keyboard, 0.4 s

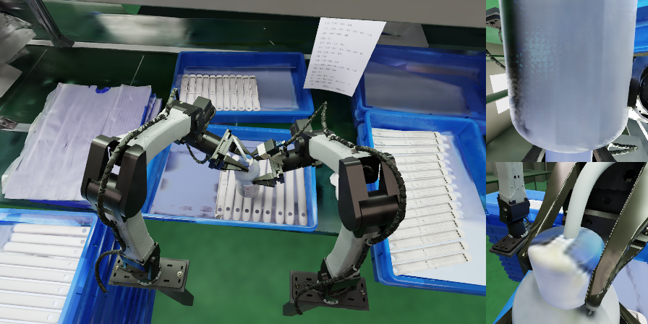R 28 677 396, -96 21 -16, -18 -6 98, 69. L 21 627 389, 89 27 -36, 39 -8 92, 37. Camera 874, 1 85 53, 100 -2 0

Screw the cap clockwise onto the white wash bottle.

R> a1 r1 x40 L> r3 z51
